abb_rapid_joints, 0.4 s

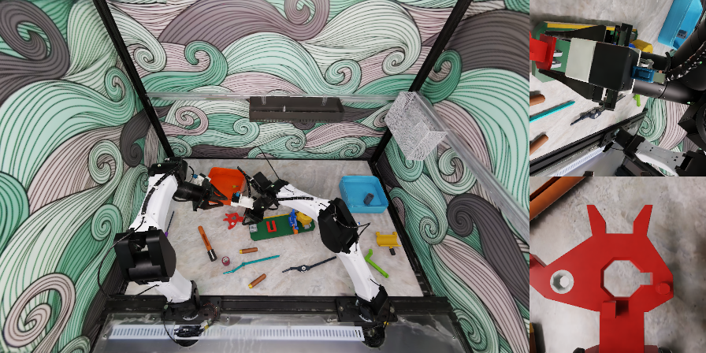R joints 45 134 111 -45 -32 -30, 319 134 74, -13 60 -79, 97 -8 -22, 43. L joints 7 92 86 -82 52 -18, 297 206 240, 11 -78 -61, 36 -55 76, 28. Camera -135 54 887, 65 0 -76, 1 -100 1
T_ROB_R: MoveAbsJ [44.9,134.2,111.3,-44.9,-32.0,-29.8], vmax, fine, tool0;
T_ROB_R: g_MoveTo 43.1;
T_ROB_L: MoveAbsJ [7.3,92.4,85.6,-81.9,52.0,-18.5], vmax, fine, tool0;
T_ROB_L: g_MoveTo 27.9;

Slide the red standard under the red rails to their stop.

T_ROB_R: MoveAbsJ [38.4,123.5,100.4,-41.1,-51.3,-39.5], vmax, fine, tool0;
T_ROB_R: g_MoveTo 0.0;
T_ROB_L: MoveAbsJ [4.7,89.4,81.2,-82.0,56.7,-17.3], vmax, fine, tool0;
T_ROB_L: g_MoveTo 27.6;
